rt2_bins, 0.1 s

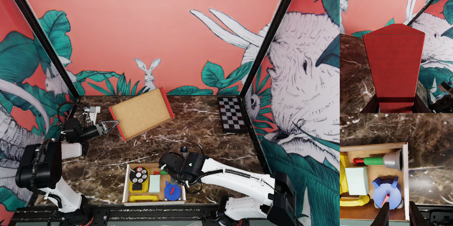R 133 -113 123, 27 4 -96, -2 -100 -5, 26. L 383 199 186, 49 -87 -2, -61 -35 71, 43. Camera -126 -58 870, 64 -1 -77, -1 -100 0

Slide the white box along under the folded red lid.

0 128 128 126 128 128 128 187 128 128 128 128 128 128 255
